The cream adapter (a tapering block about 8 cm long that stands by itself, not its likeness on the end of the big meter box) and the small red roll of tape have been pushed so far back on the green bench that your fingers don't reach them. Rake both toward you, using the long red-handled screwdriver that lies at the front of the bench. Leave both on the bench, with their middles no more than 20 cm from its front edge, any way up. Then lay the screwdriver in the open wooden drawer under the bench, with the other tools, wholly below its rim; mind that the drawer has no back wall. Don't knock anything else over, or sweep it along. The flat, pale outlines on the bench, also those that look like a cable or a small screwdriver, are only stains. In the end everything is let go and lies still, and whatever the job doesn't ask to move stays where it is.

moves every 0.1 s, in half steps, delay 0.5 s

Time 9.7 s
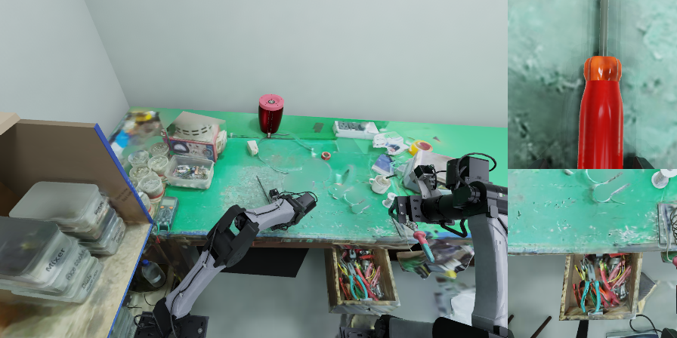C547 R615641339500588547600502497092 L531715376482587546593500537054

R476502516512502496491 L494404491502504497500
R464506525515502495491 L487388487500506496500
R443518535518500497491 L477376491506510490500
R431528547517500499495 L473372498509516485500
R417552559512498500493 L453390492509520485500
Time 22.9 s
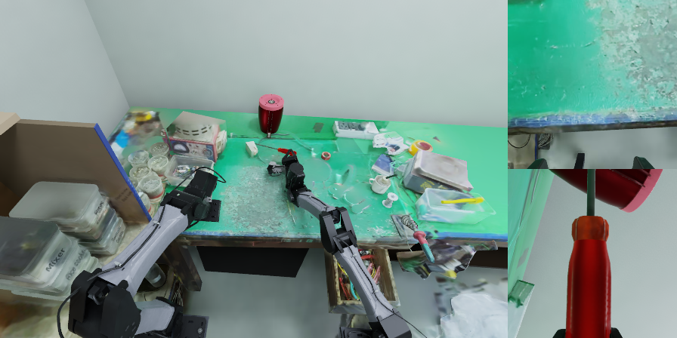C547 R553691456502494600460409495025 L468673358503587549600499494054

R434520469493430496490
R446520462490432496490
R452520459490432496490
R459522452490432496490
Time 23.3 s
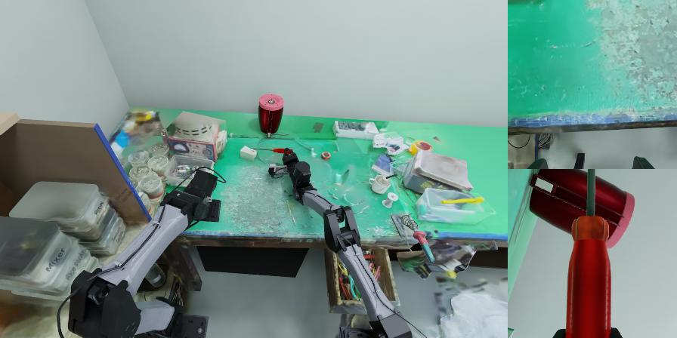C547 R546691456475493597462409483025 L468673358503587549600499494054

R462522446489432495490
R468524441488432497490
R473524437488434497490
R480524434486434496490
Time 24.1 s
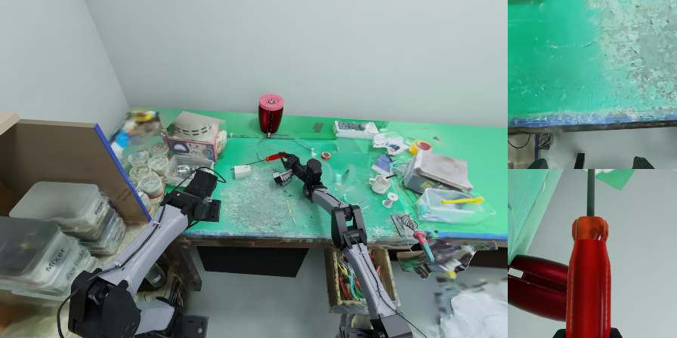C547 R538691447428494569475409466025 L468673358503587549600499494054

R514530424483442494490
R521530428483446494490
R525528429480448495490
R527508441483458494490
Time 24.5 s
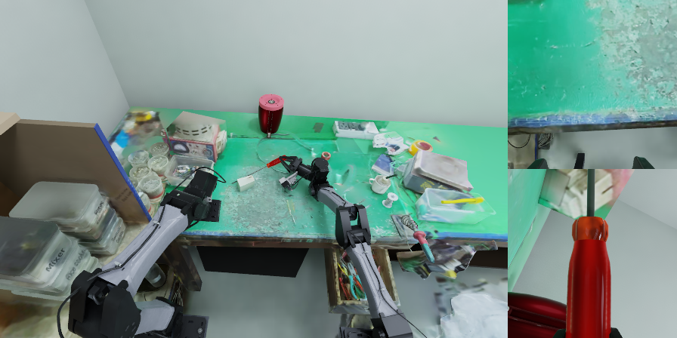C547 R538691440413495549483410461025 L468673358503587549600499494054

R525488452484464495490
R520462475488482497490
R516436493491496499490
R519396519501516503490
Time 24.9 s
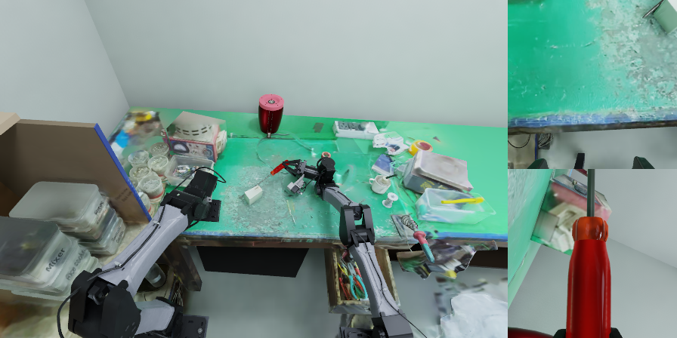C547 R541691433405496532490410458025 L468673358503587549600499494054

R526362537510532506490
R550338556516552512490
R572328570521568515490
R600342573521578520490
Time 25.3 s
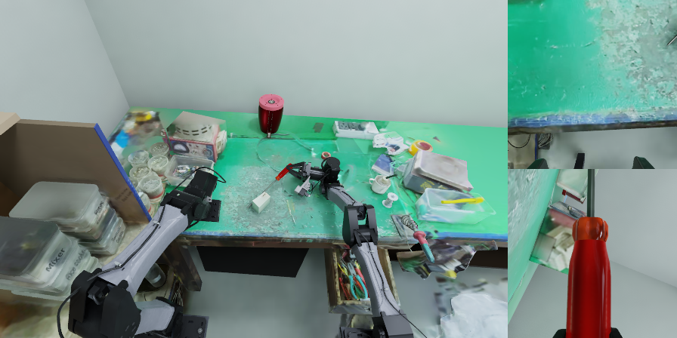C547 R545692429402498521493409459025 L468673358503587549600499494054

R619356573522584521490
R637382563521588523490
R648398553519588523490
R659412539519588523490
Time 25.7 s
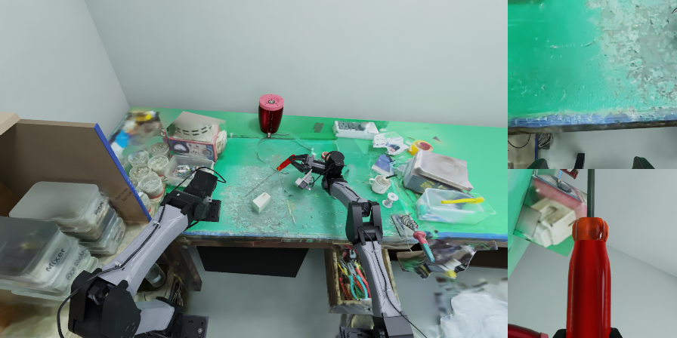C547 R548676434407493537489412454025 L468673358503587549600499494054

R666414527520590524490
R675422509520590521490
R679426495521592520490
R682438475519592519490
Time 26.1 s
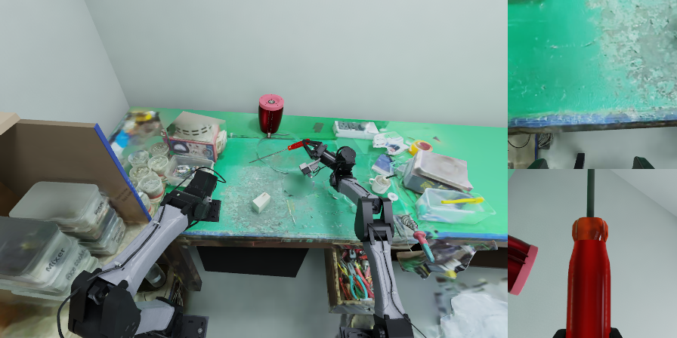C547 R565664444429481568477415453025 L468673358503587549600499494054

R682448459519592519490
R678468440516590517490
R672480427512590515490
R655498412506586513490
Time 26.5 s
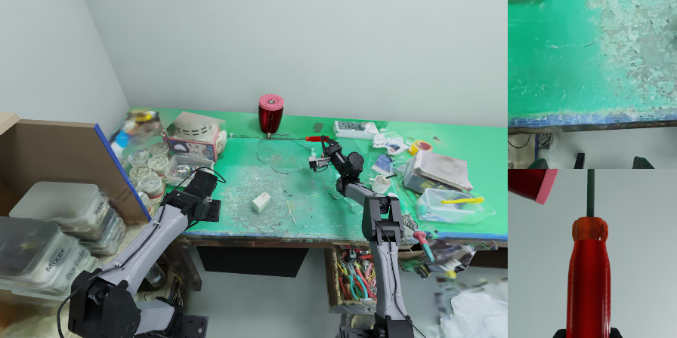C547 R588663448465475590468413463025 L468673358503587549600499494054

R641510404504584512490
R610514405499570509490
R588518413499558506490
R556514436496540502490
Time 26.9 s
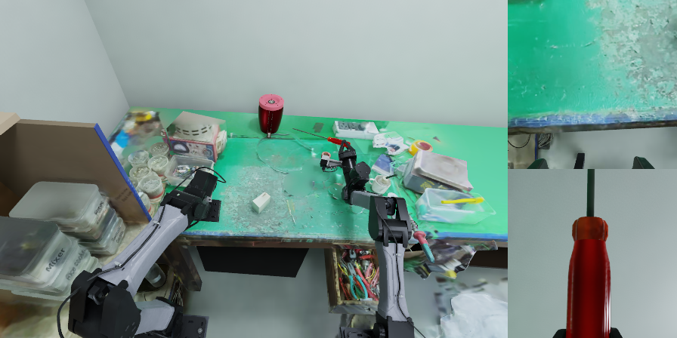C547 R609668444502474596462410476025 L468673358503587549600499494054

R533506457497524501490
R519486472501514498490
R511480481502508497490
R508476486504506498490
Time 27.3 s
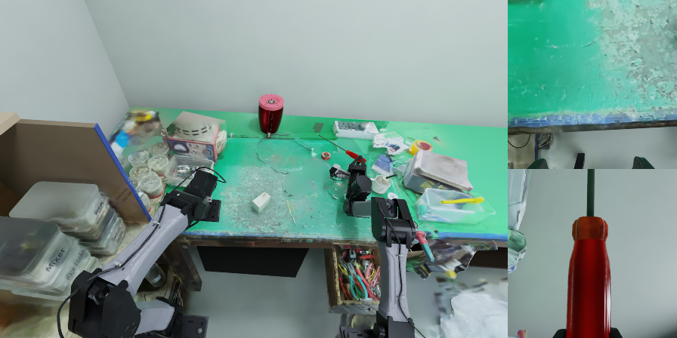C547 R628684431541483590463407500025 L468673358503587549600499494054

R507474488504504498490
R507474488
R505476489
R505474491
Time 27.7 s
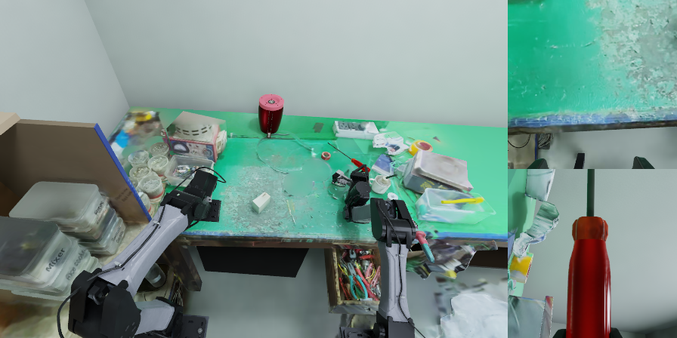C547 R632687427548486586464407505025 L468673358503587549600499494054

R504470493
R505466496507502497490
R504474498
R503488499
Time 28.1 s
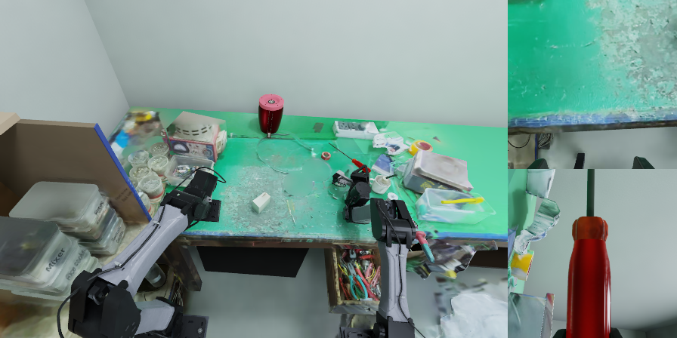C547 R632688426549486586464407506025 L468673358503587549600499494054

hold
R499508502
R499508502
R499508502
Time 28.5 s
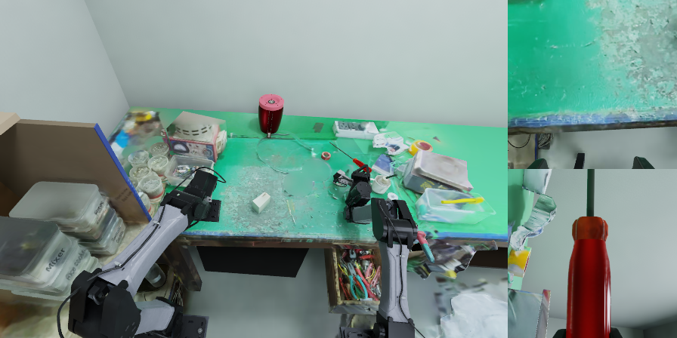C547 R633684426550484585463407504025 L468673358503587549600499494054

R499508502
R499506502
R499508502
R499506502
R499506502
R499506502
R499506502
R499506502
R499506502
R499506502
R501524498491506506490
R502542497485512512490
R499560494477516514490
R498572492473518517490
R485574493472514516490
R477572495473512514490
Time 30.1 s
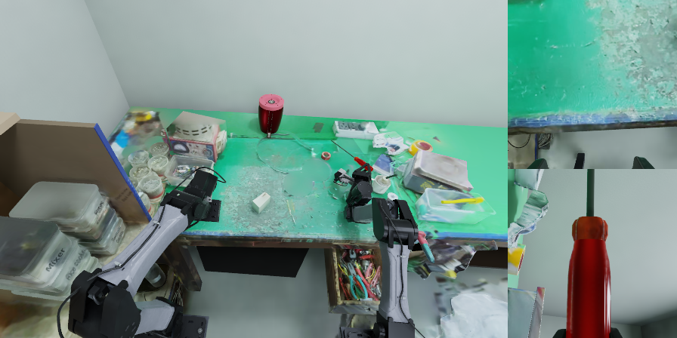C547 R633684425551483584462407504025 L468673358503587549600499494054

R478560505476498509490
R484548514480486506490
R485528521488472504490
R478514529495462504490
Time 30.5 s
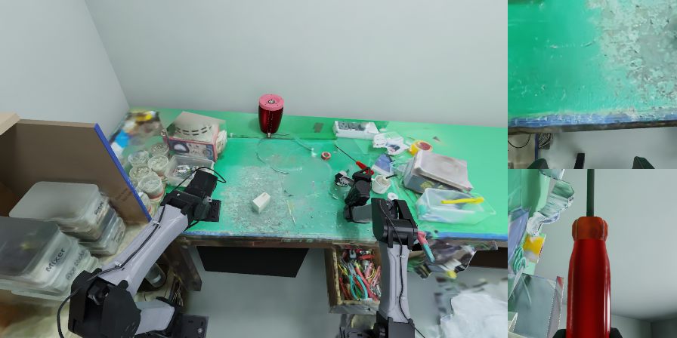C547 R635690424559494580468407517025 L468673358503587549600499494054

R472512534496450502490
R464512536496444502490
R457512532496440502490
R452512529494438501490
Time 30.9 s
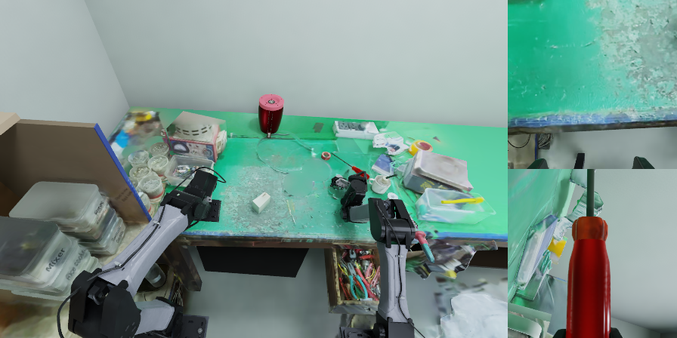C547 R633696424559502581469408524025 L468673358503587549600499494054

R444512522494436501490
R438512516494434501490
R430512511494434501490
R424512505496432500490
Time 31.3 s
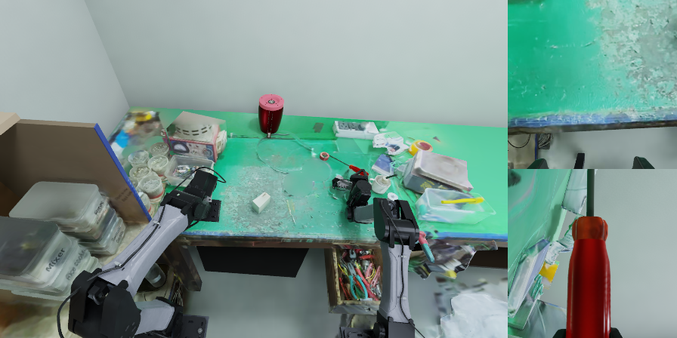C547 R633696428544502590466408518025 L468673358503587549600499494054

R422510497496432500490
R425510489496432500490
R427510481496434500490
R429512475495434497490
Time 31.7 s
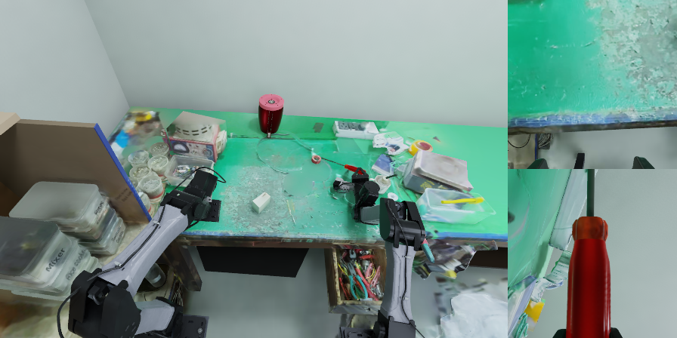C547 R628696431517502598463408508025 L468673358503587549600499494054

R430512469495436497490
R431510463495436497490
R434510455496436500490
R433510449496434500490
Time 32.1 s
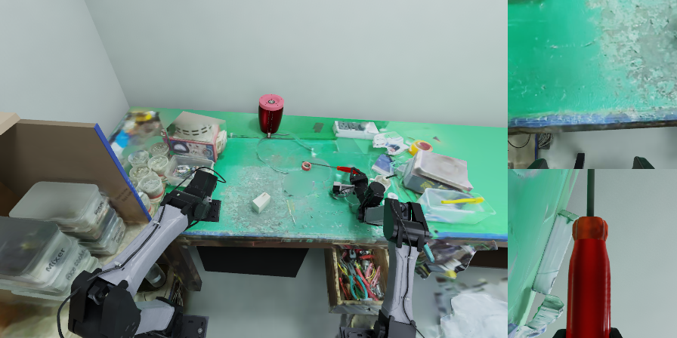C547 R621696431489502599462407497025 L468673358503587549600499494054

R436510444496436500490
R442510441496438500490
R451510435494438499490
R456510431494440499490
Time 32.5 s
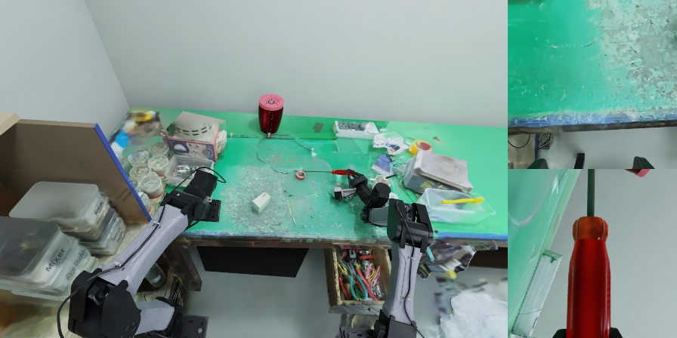C547 R615696428467501594462408488026 L468673358503587549600499494054

R461510429493442500490
R462510428493442500490
R464490433492446502490
R471468440491454504490
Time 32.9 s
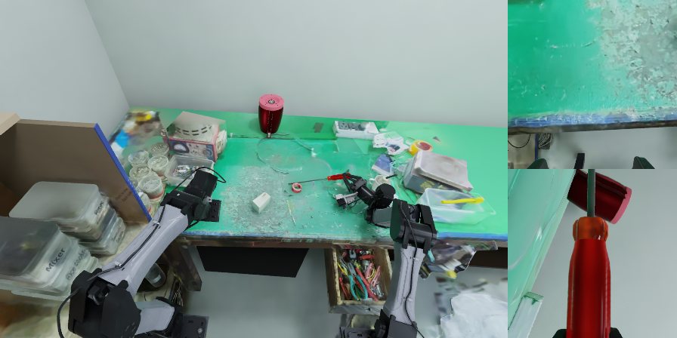C547 R607695420441501581467409476026 L468673358503587549600499494054

R486452454481468507490
R507440469474484512490
R548428483461510518490
R578428491450530524490
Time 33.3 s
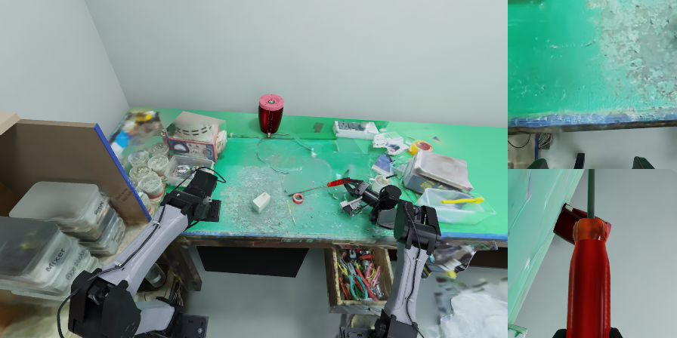C547 R606695414428500570470409470026 L468673358503587549600499494054

R609434480436546531490
R627442470428558538490
R633462448422562543490
R633480432420564547490
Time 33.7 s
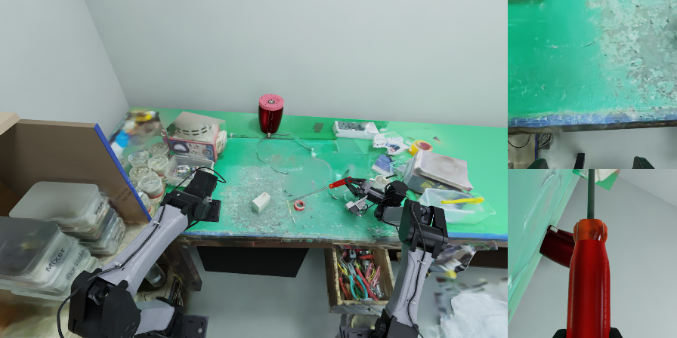C547 R607685410421501561475408469026 L468673358503587549600499494054

R624506409420564550490
R613524393421564552490
R596540374422564555490
R585546362425564557490
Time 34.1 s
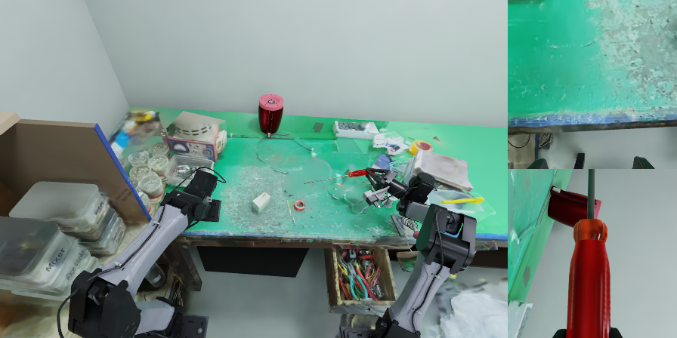C547 R624670407436506577478403490026 L468673358503587549600499494054

R566554346427564558490
R552560335430564560490
R529566323432562561490
R511568317435562564490
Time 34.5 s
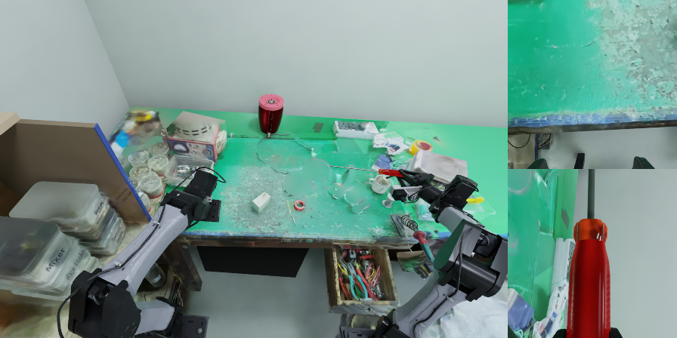C547 R650662393468524592498403525026 L468673358503587549600499494054

R486572308436562566490
R467572306438562567490
R443572303441562569490
R424572306443562570490
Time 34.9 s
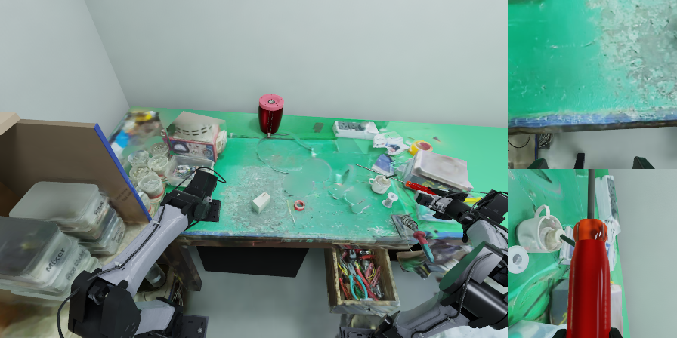C547 R664663369495545589528415545026 L468673358503587549600499494054

R404568312447560571490
R391562323452558571490
R387554351460548565490
R388546380468542560490
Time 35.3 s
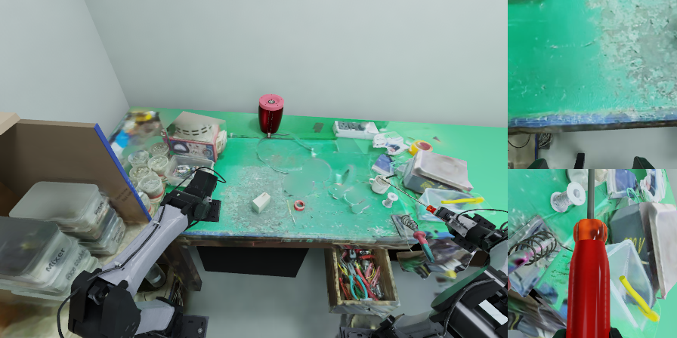C547 R668667345510564577556433548026 L468673358503587549600499494054

R412540425479526550490
R435536458488516542490
R449530480494508536490
R453526488497504531490
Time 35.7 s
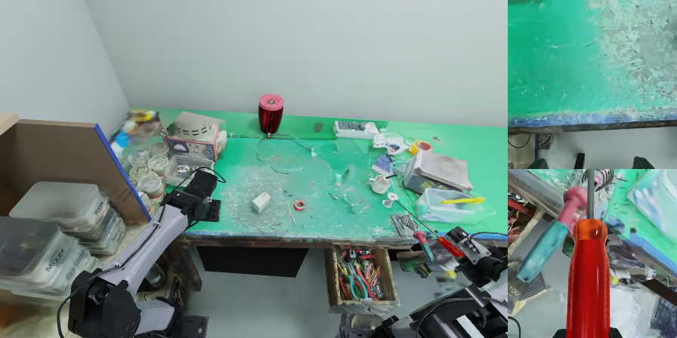C547 R661671314517582554584459535025 L468673358503587549600499494054

R453526492498504529490
R455526493497502528490
R456524494497502528490
R456524494498502527490
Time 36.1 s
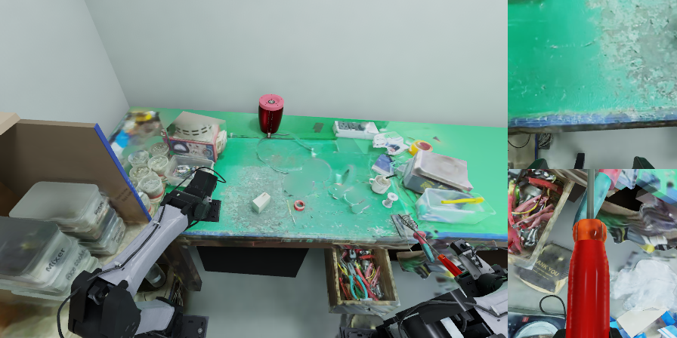C547 R657673305516587546591469528025 L468673358503587549600499494054

R460522497498502527490
R466518498498502522490
R477510500501500514490
R485504502502500508490
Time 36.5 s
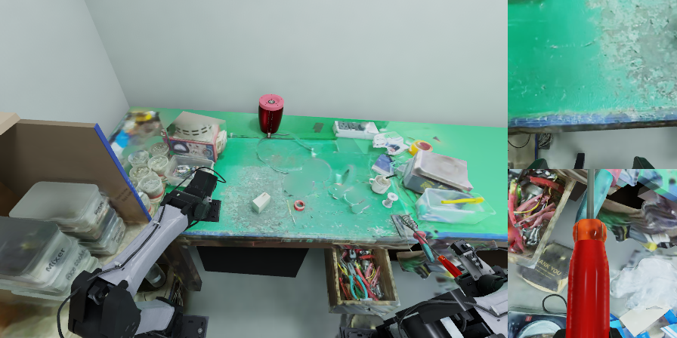C547 R656673305514588546592471527025 L468673358503587549600499494054

R491500504
R497496505
R500496504
R501496503
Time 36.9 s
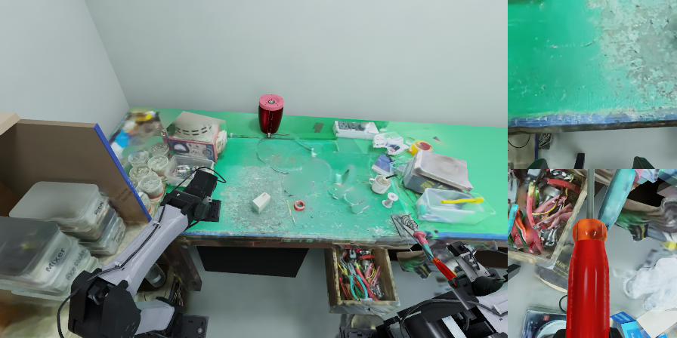C547 R652676304507590544594480526025 L468673358503587549600499494054

R501498503
hold
hold
hold
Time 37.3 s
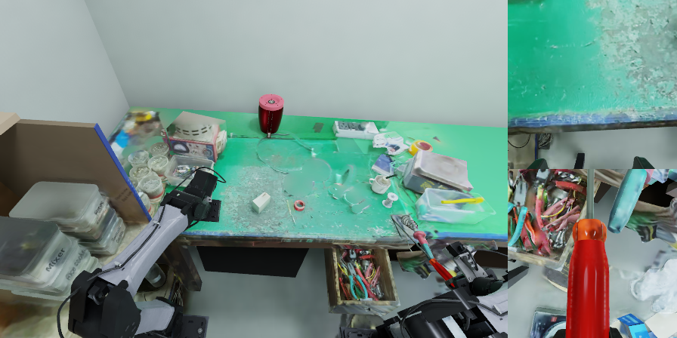C547 R651677304505590544595482526025 L468673358503587549600499494054

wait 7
R491504485491504499490
R478510470484510500490
R466524449469518505490
R456538433458524507490
R451552423450528512490
R450562418445530513490
R469570432454528507490
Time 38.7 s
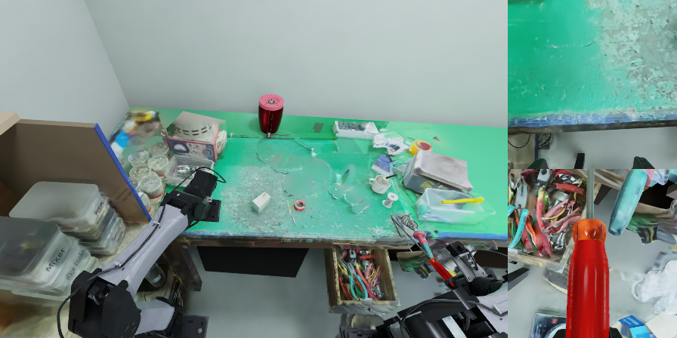C547 R650677304505590544595482526025 L468673358503587549600499494054

R491574450461526499490
R506590475472518497490
R522598499478512494490
R528600519489506491490
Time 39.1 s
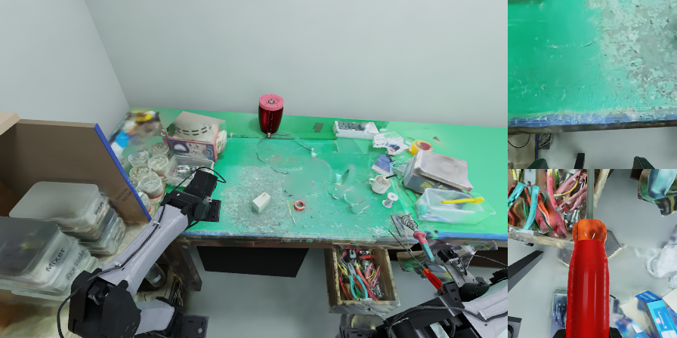C547 R644682297505595530598489518025 L468673358503587549600499494054

R530596532496504491490
R529584544507504488490
R527574556515504488490
R523566566521502489490
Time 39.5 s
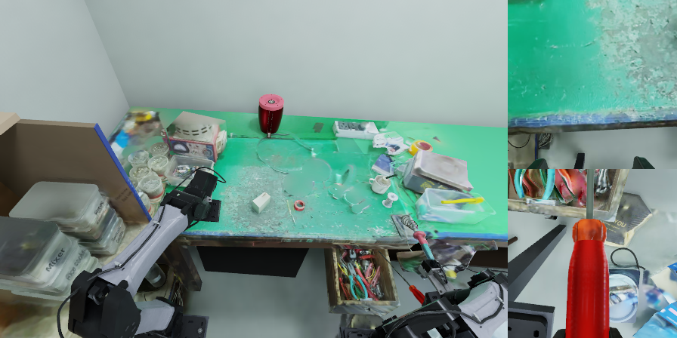C547 R637698291499599513600500509025 L468673358503587549600499494054

R521558574525502490490
R521552574527502491490
R521550574527502491490
R521546574525502490490
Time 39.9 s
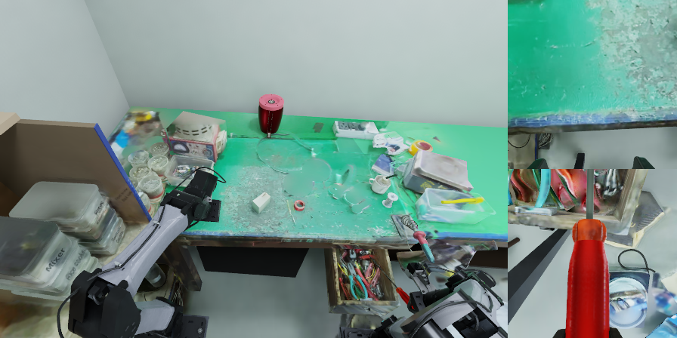C547 R636713296497599512600502508025 L468673358503587549600499494054

R521542574523502489490
R520538575523500486490
R520536575521500485490
R520534575521500485490
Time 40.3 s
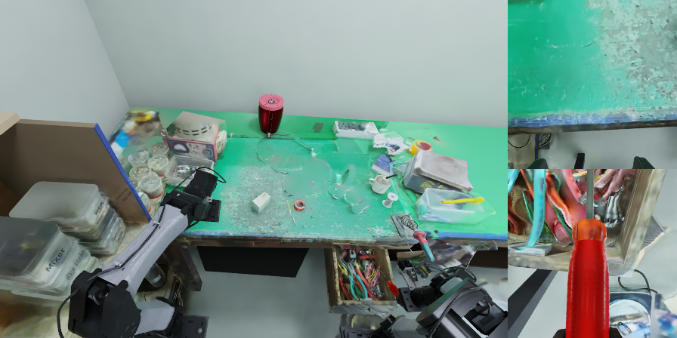C547 R635722303496598521600502508025 L468673358503587549600499494054

R521532576522502483490
R520530575524500484490
R517530572526500485490
R516528562524498487490
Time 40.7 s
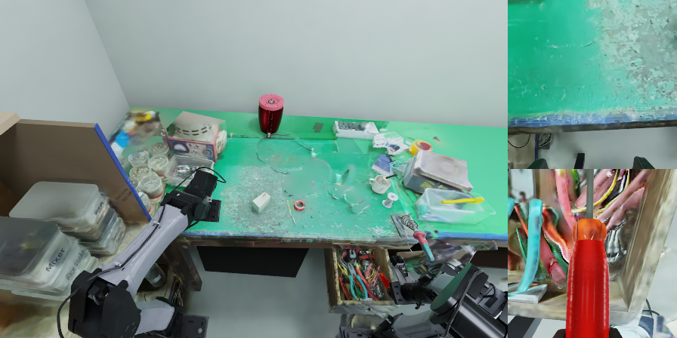C547 R634731313497596529600501509025 L468673358503587549600499494054

R517528553524498487490
R519526542524498487490
R521526534524498487490
R521526531524498487490
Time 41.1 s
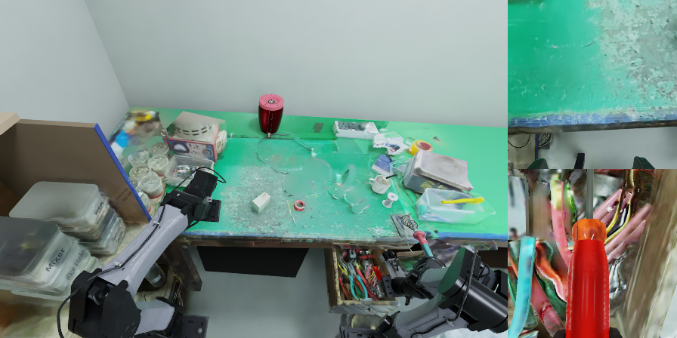C547 R633736320498594535599498511025 L468673358503587549600499494054

R522524532524500487490
R523522531524500487490
R525520532524500487490
R525520527522500488490
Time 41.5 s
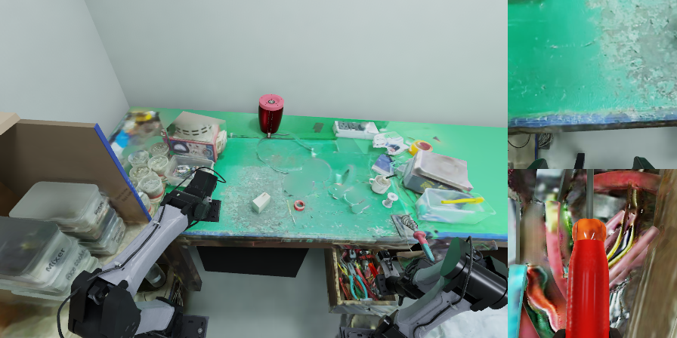C547 R632744324499591542599496511025 L468673358503587549600499494054

R523518524519500488490
R520512517512500488490
R519508511509500489490
R519502511506502490490
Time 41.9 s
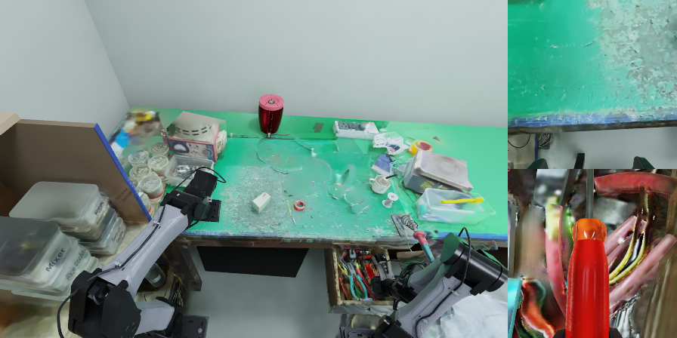C547 R631749326499588547599495512025 L468673358503587549600499494054

R517502510505500491490
R515500509505500491490
R515500509505500491490
R514500508504500493490
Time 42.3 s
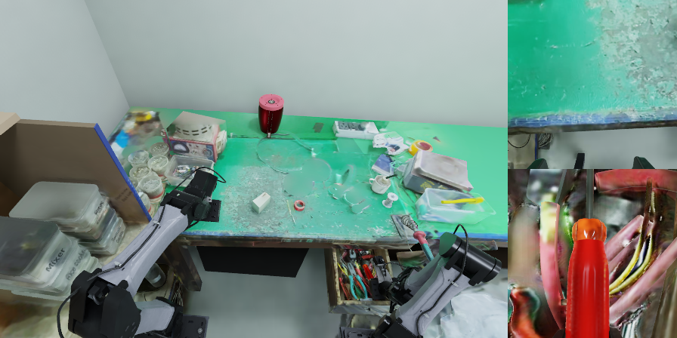C547 R632753327499586551599494511025 L468673358503587549600499494054

R513502506502500492490
R513502506501500494490
R511500505501500494490
R511500505
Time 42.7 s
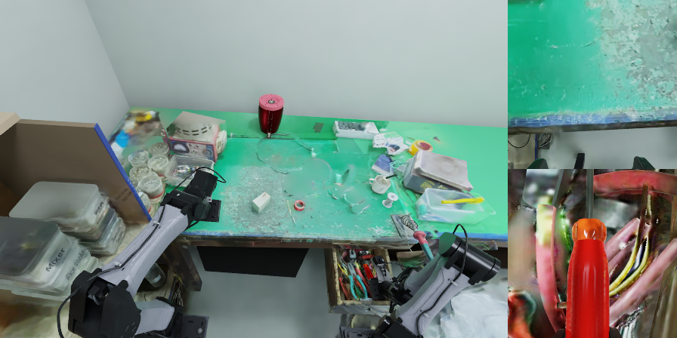C547 R632753327500586552599493511025 L468673358503587549600499494054

R510500504
R507500500
R504502498
R504502498
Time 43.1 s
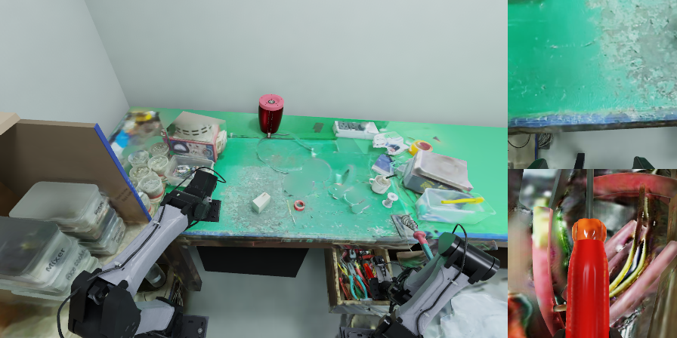C547 R632753327501585553599492511025 L468673358503587549600499494054

R502502497
hold
hold
hold
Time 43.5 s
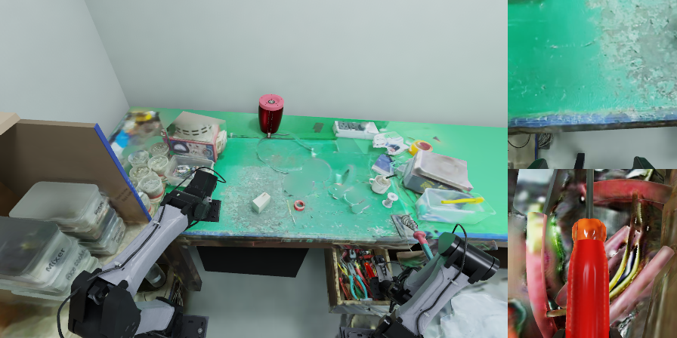C547 R633753328502585553599491511025 L468673358503587549600499494054

hold
R497502498499500502514
R496502495499502502510
R496492495496502502508
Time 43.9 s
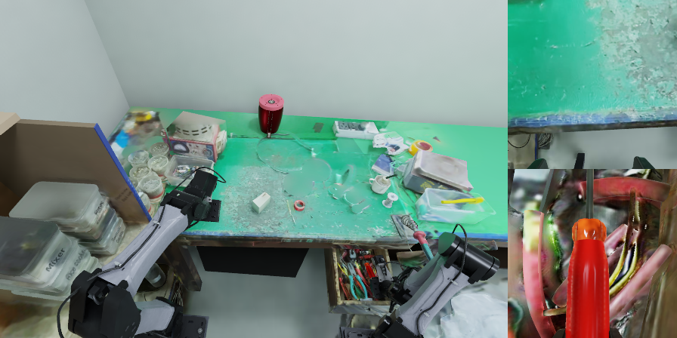C547 R634753328503585553599490511025 L468673358503587549600499494054

R495484492
R491472488492502505500
R485462482489502507500
R483452478486502508500
R476452471482502510500
